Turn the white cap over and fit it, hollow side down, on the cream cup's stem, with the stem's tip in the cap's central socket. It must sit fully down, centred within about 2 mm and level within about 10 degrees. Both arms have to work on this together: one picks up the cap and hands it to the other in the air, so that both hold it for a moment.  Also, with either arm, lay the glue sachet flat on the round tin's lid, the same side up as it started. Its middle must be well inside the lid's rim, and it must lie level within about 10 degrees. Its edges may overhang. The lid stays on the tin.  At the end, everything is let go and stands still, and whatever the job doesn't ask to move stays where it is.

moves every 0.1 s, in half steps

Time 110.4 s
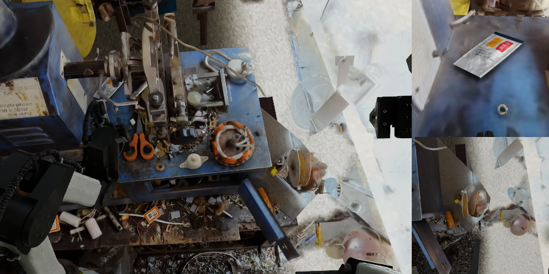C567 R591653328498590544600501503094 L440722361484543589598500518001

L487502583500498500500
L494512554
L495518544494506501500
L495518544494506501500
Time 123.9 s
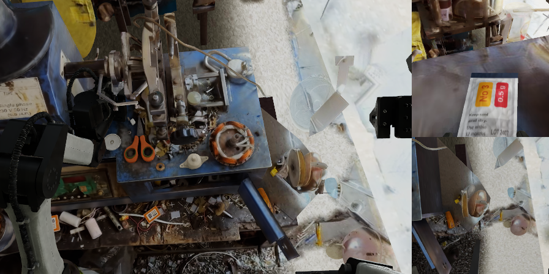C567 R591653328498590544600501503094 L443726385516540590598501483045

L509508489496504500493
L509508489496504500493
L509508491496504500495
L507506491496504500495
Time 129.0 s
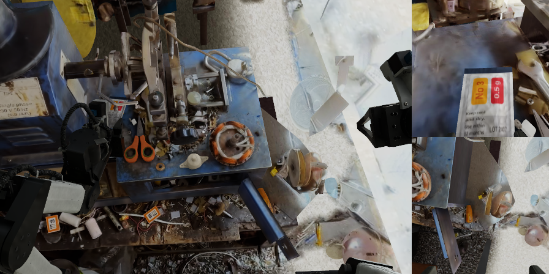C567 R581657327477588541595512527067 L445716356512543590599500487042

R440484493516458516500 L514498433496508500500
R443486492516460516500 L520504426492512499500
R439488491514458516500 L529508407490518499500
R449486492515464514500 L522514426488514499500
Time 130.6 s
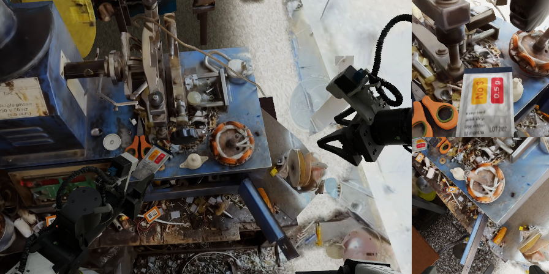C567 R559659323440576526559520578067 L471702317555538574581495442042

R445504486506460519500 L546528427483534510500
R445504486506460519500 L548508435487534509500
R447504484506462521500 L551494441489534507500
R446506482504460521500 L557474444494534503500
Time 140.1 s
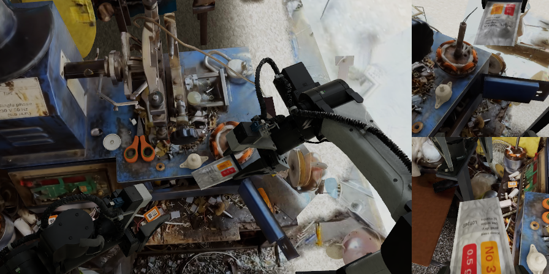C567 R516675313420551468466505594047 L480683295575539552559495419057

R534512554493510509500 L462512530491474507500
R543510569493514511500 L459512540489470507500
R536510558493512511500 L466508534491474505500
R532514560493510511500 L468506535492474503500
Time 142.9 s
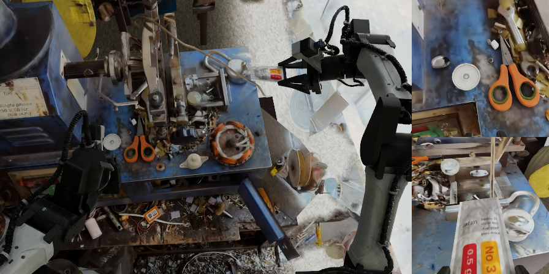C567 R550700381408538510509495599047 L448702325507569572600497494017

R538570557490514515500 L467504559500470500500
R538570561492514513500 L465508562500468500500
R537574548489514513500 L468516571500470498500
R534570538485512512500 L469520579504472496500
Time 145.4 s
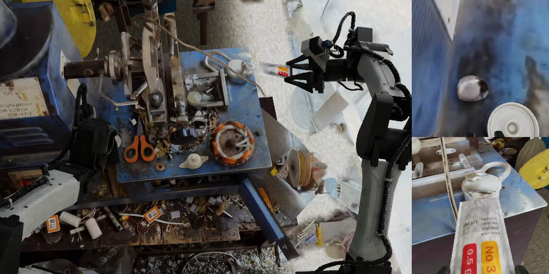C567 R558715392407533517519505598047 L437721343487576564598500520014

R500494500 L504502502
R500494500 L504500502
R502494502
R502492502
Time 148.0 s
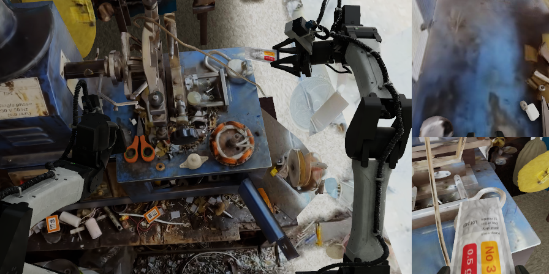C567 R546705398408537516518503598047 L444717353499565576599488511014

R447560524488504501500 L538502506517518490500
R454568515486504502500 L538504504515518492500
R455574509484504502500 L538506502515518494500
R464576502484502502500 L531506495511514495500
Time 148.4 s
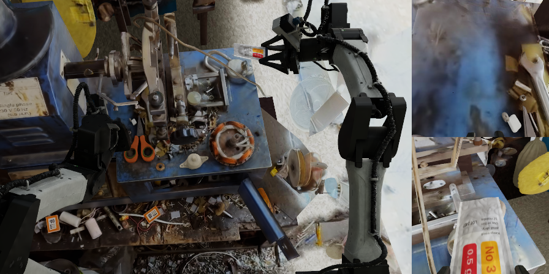C567 R540705400408536516519505598047 L447717355505560580599484506014

R468574496482502500500 L527510493509514495500
R476572495484502500500 L525512493506512497500
R481578494482502500500 L525518491506512497500
R481576492482502500500 L523518489504512498500
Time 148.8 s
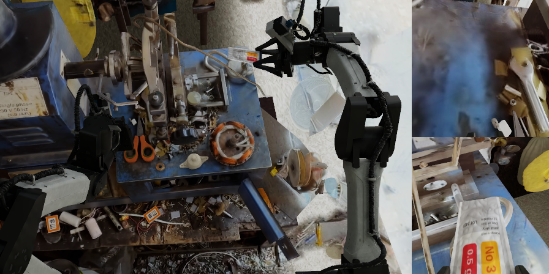C567 R537708399408536514519511598047 L450717357510556582598482501014

R483568494486500500500 L520514486504510498500
R485570492486500498500 L516516486502510500500
R489566495488500499500 L514522481498508502500
R491568493488500499500 L512530479496508504500
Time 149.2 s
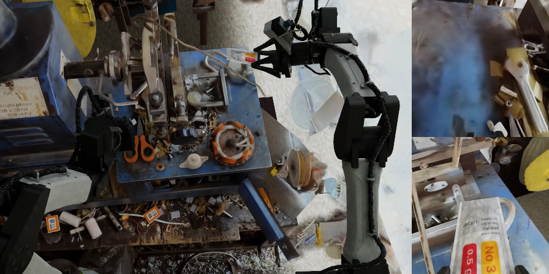C567 R536709399408536514519512597047 L451718357511555583598482499014

R491570493488500499500 L510532479496508504500
R491570493488500499500 L510526479496506502500
R491570493488500499500 L508520479498506502500
R491570493488500499500 L508514481498506502500
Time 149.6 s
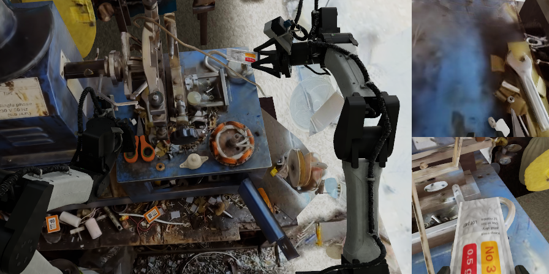C567 R536709399408536514519512597047 L451720357511556582598483498014

R491570493488500499500 L508514481
R492564495488500499500 L510514481
R494552495490500499500 L508514481
R498530498 L508512483
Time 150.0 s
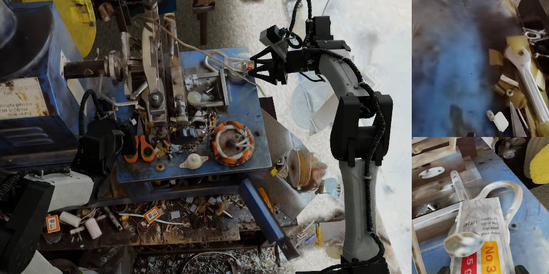C567 R535717397408537512519518597047 L452721355512557582599483497014

R500504500 L505506491
R502496502 L504500498
hold
hold
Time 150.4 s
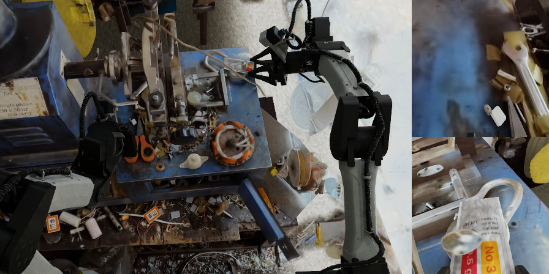C567 R535718398408537512519518597047 L452722355513557581598483496014

R502496500
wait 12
R500496502
R500496502502500500514 L493506507498494504500
R500496502502500500510 L488512517497490510500
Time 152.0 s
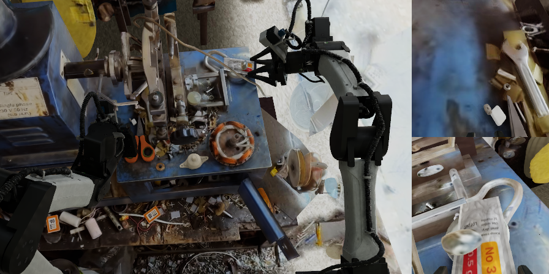C567 R535718398408537512519518597054 L452722355513557581599483496014

R500496502502500500506 L503506528499492508500
L515494542502492504500
R507496491494500501500 L513484544504494500500
R512496479486500502500 L504488537504494500500
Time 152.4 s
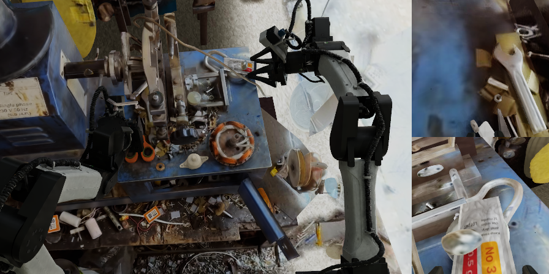C567 R535718397408538511519519596057 L456723359513557581599485495014

R529492473481498504500 L493494527502492500500
R544484469481498504500 L491496525504492500500
R561476473487498505500 L491492523504492500500
R565486473489500505500 L492490521506492501500
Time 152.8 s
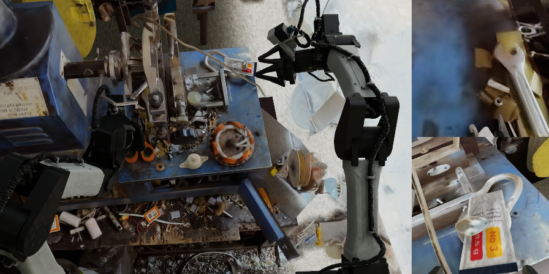C567 R541714396409539510521523595057 L456725360513558580599485495014

R555494472491498507500 L492486521506492501500
R541502478495496506500 L492488519506492501500
R526500487501494506500 L490490519504492500500
R519500490505494507500 L490492517504492500500
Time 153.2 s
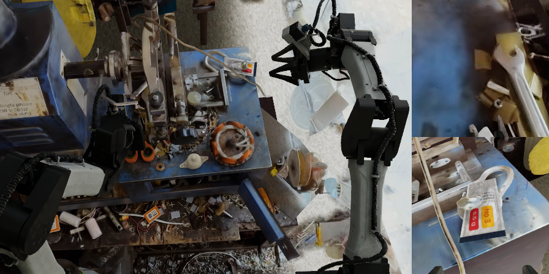C567 R548713395409540511521521595057 L456725360513558581599485495014

R517502490503496506500 L488494517504492500500
R517504492503496506500 L490494515502492500500
R517502496503498506500 L490496513502492502500
R516502498503498506500 L489498513502492502500
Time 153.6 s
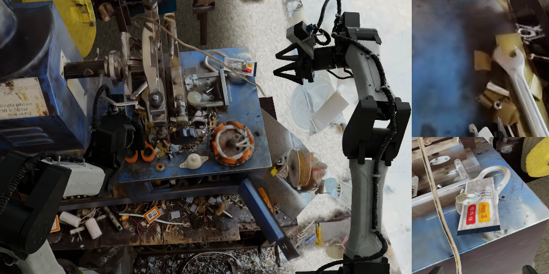C567 R551712396409540512520517596057 L456725360513557581599485495014

R517502496501498508500 L489498511500492502500
R511504495501498508500 L487498513500492502500
R507506491497498508500 L487498511500492502500
R501508488495498508500 L487498511500492502500
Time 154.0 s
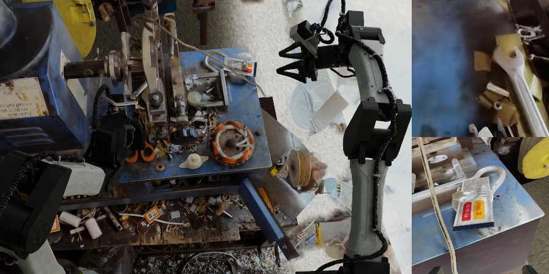C567 R553711397409540513520514597057 L456725361513557581599485495014

R499508488493498507500 L489498511500492502500
R499508490495498508500 L489498509500492502500
R499508490495498508500 L491500505
R501508492495498508500 L492500503
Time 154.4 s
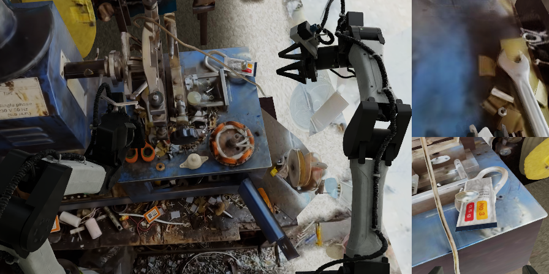C567 R552711396409539512519515597057 L455725362510557581599486498014

R501508494495500506500 L496500502
R502506496
hold
R500490502
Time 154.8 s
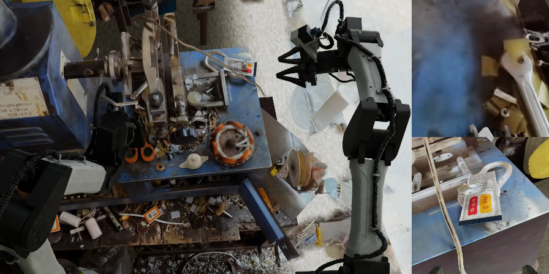C567 R553714395408537511519519596057 L455725362509557581599486499014

R500488504
R500488504
R500488504
R500486504
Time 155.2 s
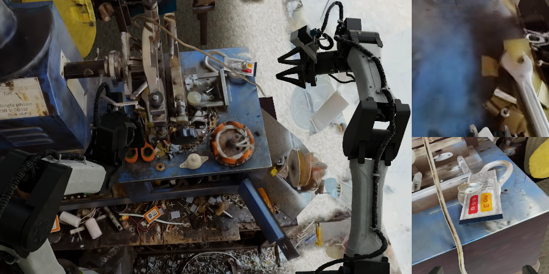C567 R553715394408537511519520596057 L455725362509557581599486499014

R500484504
R499480506
R499474506506500499500
R500478504
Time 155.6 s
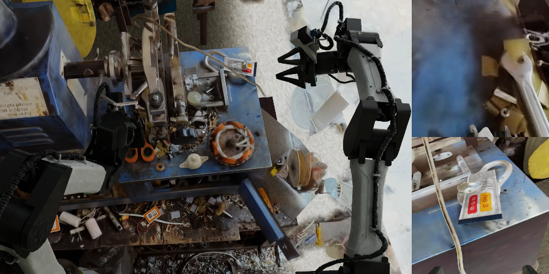C567 R553714395408537511519518596057 L455725362509557581599486499014

R500484504
R500490504
R500494502
hold
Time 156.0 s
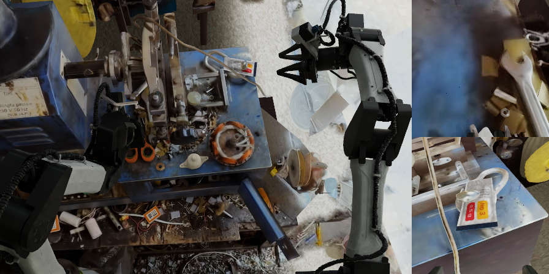C567 R553711396408537513519514597057 L455725362509557581599486499014

R499508494
R499510494
R499510494
R498508496
R500508496
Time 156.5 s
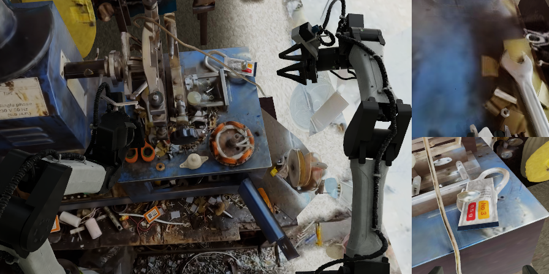C567 R553711395408537512519516597057 L455725362509557581599486499014

R500508496
R500508498
R500508500
R500508500
R500508500 L496500502
R500508500 L494500501
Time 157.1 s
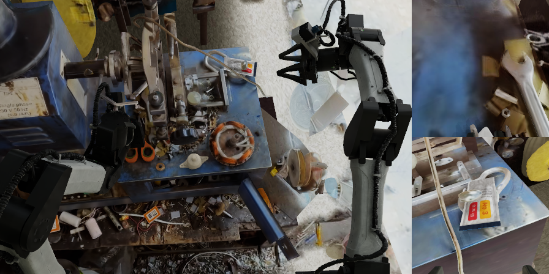C567 R553711395408537512519517597057 L454725362509557581599486499014

R500508500 L494502501
R500506500
R500508500 L504502498
R500506500 L504502498
R500506500 L504502498
R500506500 L504502498
R500506500 L504502498
R500506500
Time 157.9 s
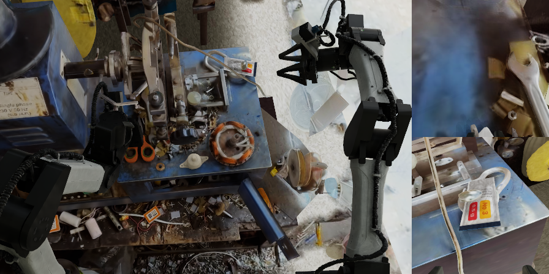C567 R553711395408537512519517597057 L454725362508557582599486500014

R500506500
R502506500
R500506500
R500506500
R500506500
R500506500
R500506500
R500506500
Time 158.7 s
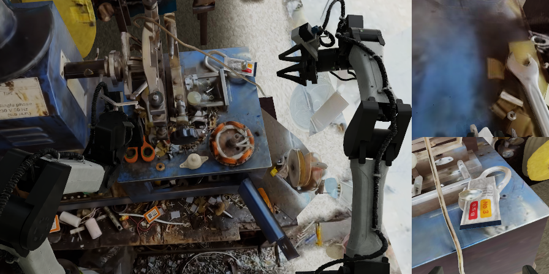C567 R553712395408537512519517597057 L454725362508557582599486500014

hold
hold
hold
hold
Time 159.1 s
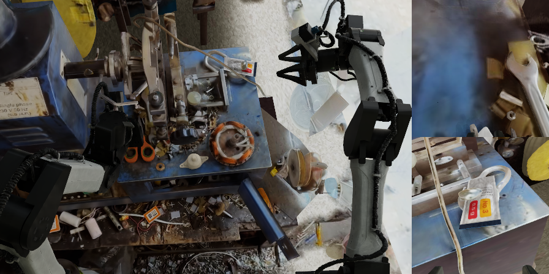C567 R553712395408537512519517597057 L454725362509557582599486499014

hold
hold
L500502498500500500495
L500502498500500500495
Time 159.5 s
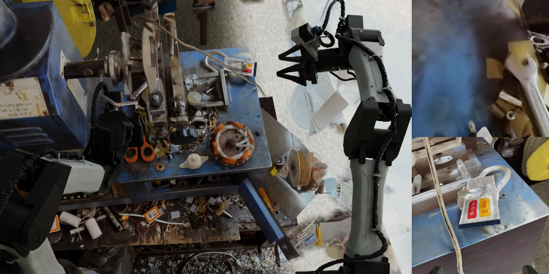C567 R553712395408537512519517597057 L454725362509557582599486499011

L498502498500498500495
L498502498500498500495
L498504498498498500495
L498506496
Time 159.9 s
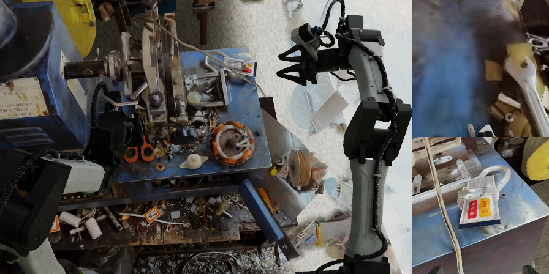C567 R553712395408537512519517597057 L454725363509556582599485499000

L498504496
L498504496
L498504496
L498500496
L498494498
L494490499
L492486501
L494486501
L494488501
L494486501
L494486501
L494486501
L494486501
L494488503
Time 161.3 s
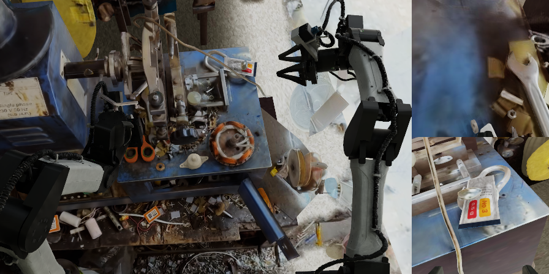C567 R553712395408537512519517597057 L453725362509558581599486500000

L497488506
L501488508
L503488508
L503488508
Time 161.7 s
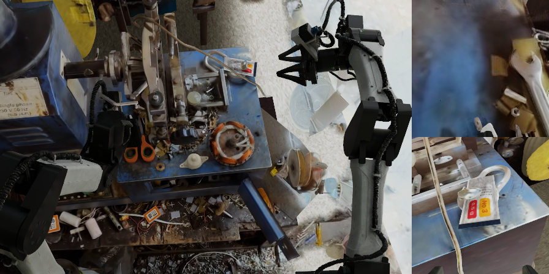C567 R553712395408537512519517597057 L453725362508559580599486500000

L503488508
L503488508
L503488508
L503488506
L503488506
L503490506
L503490506
L503490506
L502492504
L502492504
L502492504
L502494502
L502496502
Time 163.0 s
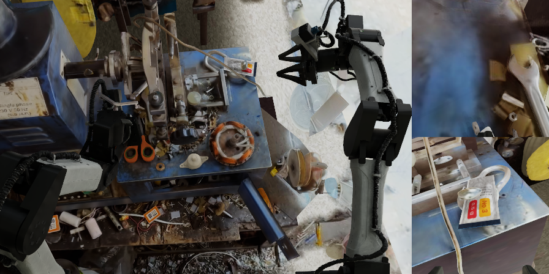C567 R553712395408537512519517597057 L453724362508558581599486500000

hold
hold
hold
hold
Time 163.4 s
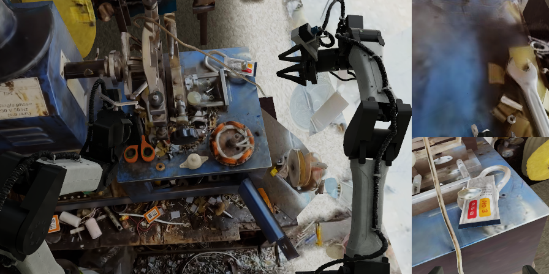C567 R553712395408537512519517597057 L453723363508557582599486500000

hold
L499496494502502500515
L499488488504502500515
L497492475504502500510
L492502463500500502500
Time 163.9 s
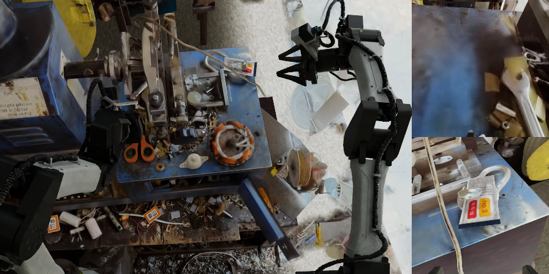C567 R553712395408537512519517597057 L453719363509554584599484499014

L491518455494500503500
L492524461491500505500
L494522465491500505500
L496524465492502503500
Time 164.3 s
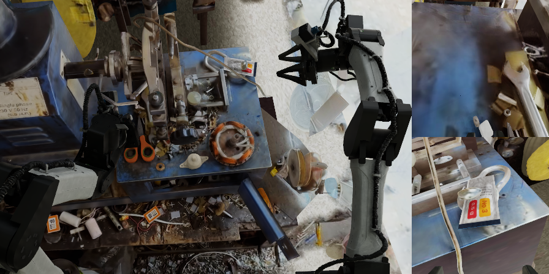C567 R553712395408537512519517597057 L452719360509554584599484499014

L496526461492502503500
L496526459492502503500
L498524462492502503500
L500520468494502503500
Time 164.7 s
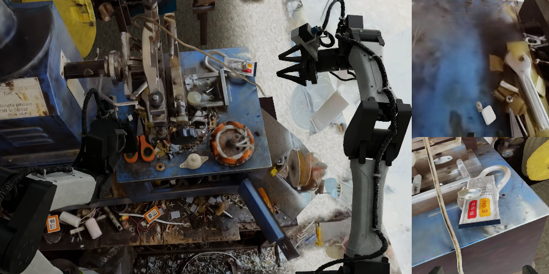C567 R553712395408537512519517597057 L452720357509555583599485499014

L501520474494500503500
L500522478494500503500
L498522480494500503500
L496522479494500503500
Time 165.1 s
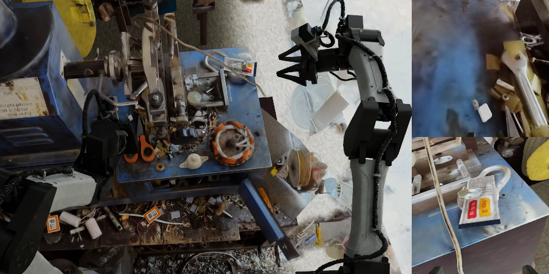C567 R553712395408537512519517597057 L452720356510555583599485498014

L494522479494500503500
L496518483494500503500
L497512490
L498506496
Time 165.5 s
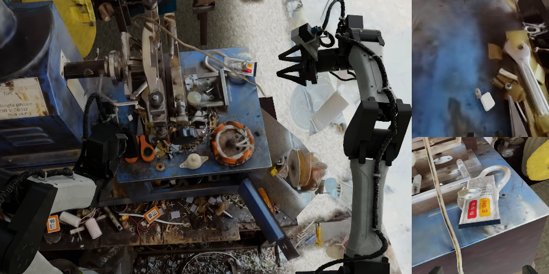C567 R553712395408537512519517597057 L452722354510557582599485498014

L498506496
L496504498
L496504498
L496504498
L496504498
L496504498
L496504498
L498504498
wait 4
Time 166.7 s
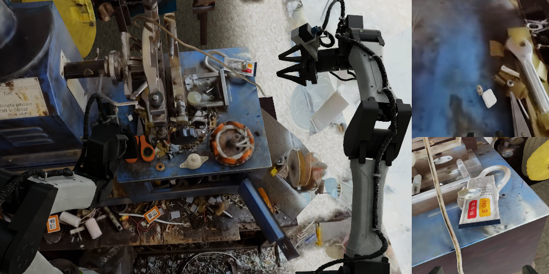C567 R553712395408537512519517597057 L452722354509557581599486499014

hold
L498498516506484505510
L497498530511470511510
L506500537511470507505
L509504543510476501500
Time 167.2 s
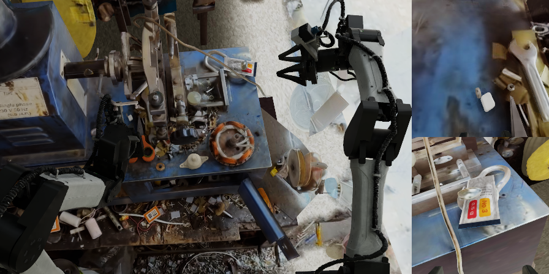C567 R553712395408537512519517597057 L453723355500556583599491506024

L507500541509480495500
L506498537509486493500
L508498533509492495500
L506502533506496497500
